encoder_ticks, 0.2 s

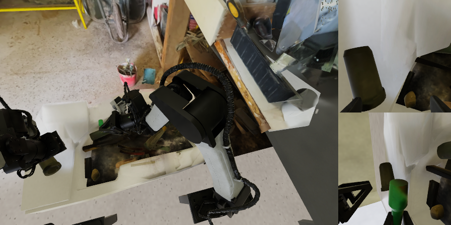R joints 32 132 56 39 -47 60, 324 122 -13, 6 91 -42, -1 -42 -91, 10. L joints 13 88 34 -17 0 -11, 273 290 0, 31 7 -95, 38 -92 6, 72. Camera 53 -6 572, 45 -20 -87, -23 -97 11
2415,3550,2682,2490,1512,2728,10,2190,3046,2431,1852,2051,1926,72

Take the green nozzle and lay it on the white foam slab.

2415,3550,2682,2489,1513,2729,3,2244,3077,2519,1737,2311,2021,61
